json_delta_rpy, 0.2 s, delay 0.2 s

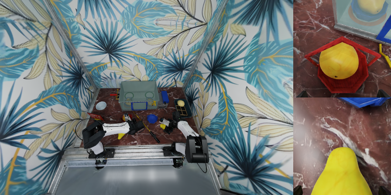R 205 -256 35, 18 35 -92, 89 -46 0, 92. L 252 106 84, 71 32 -62, 41 -91 -1, 85. Camera -105 -34 923, 60 -4 -80, -3 -100 3

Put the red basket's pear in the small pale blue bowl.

{"right": {"grip": 0.98}, "left": {"position": {"x": 6.4, "y": 4.6, "z": -6.8}, "rotation": {"roll": 0.1, "pitch": 0.3, "yaw": 0.4}, "grip": 0.90}}
